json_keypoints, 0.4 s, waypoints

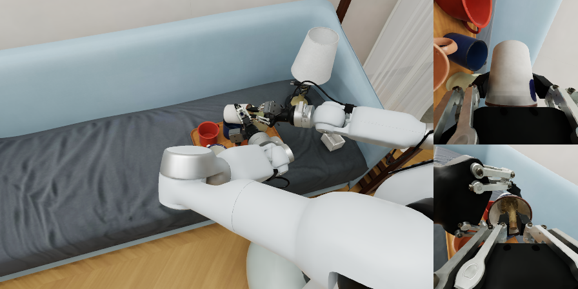R 592 106 210, 61 71 -35, 79 -48 39, 18. L 613 127 195, 95 0 -31, 30 23 93, 75. Camera 12 406 974, 52 -17 -84, -31 -95 0
{"right": {"points": [518.6, 21.1, 252.0, 576.7, 115.6, 202.3, 606.7, 97.2, 217.2]}, "left": {"points": [498.9, 126.8, 231.4, 627.2, 138.2, 238.4, 599.0, 116.0, 150.9]}}

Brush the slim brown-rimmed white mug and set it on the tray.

{"right": {"points": [519.1, 19.5, 250.6, 589.1, 110.9, 215.4, 595.9, 98.2, 201.5]}, "left": {"points": [497.6, 126.1, 230.7, 619.8, 131.9, 218.5, 603.6, 119.1, 168.7]}}
